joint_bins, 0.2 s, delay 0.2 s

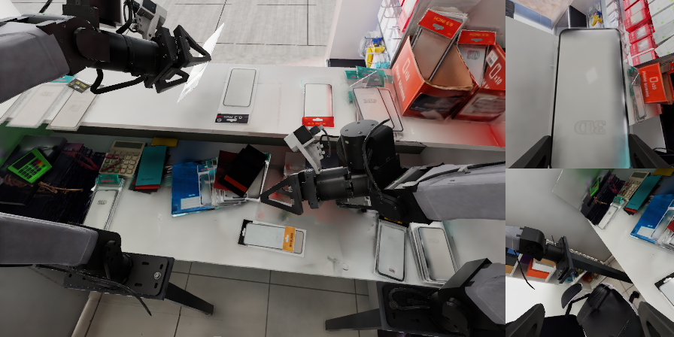R joints 42 84 26 26 -45 29, 165 4 352, -3 92 -38, 60 -29 -75, 91. L joints -7 77 63 -27 30 -31, 368 188 482, 59 -57 -57, -6 -74 67, 74. Camera -71 0 804, 53 10 -84, 12 -99 -5

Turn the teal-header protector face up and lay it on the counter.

134 144 130 133 136 109 254 134 133 134 122 118 145 191
